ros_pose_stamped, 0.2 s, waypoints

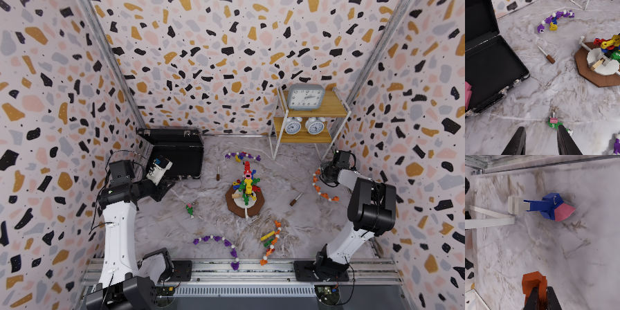R 439 -436 68, 61 -18 -77, -79 -12 -60, 6. L 261 288 241, 63 -46 -63, -60 -80 -1, 31. Camera -129 62 879, 64 -2 -77, 0 -100 2
right_pose: {position: {x: 0.4393, y: -0.4359, z: 0.0678}, orientation: {x: -0.683, y: 0.647, z: -0.304, w: 0.152}}
right_gripper: {position: 0.0057}
left_pose: {position: {x: 0.2609, y: 0.2882, z: 0.2408}, orientation: {x: 0.857, y: -0.285, z: 0.409, w: 0.132}}
left_gripper: {position: 0.0305}

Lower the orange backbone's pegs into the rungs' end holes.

right_pose: {position: {x: 0.4745, y: -0.3896, z: 0.1200}, orientation: {x: -0.698, y: 0.571, z: -0.353, w: 0.249}}
right_gripper: {position: 0.0000}
left_pose: {position: {x: 0.3297, y: 0.2714, z: 0.2684}, orientation: {x: 0.810, y: -0.295, z: 0.488, w: 0.135}}
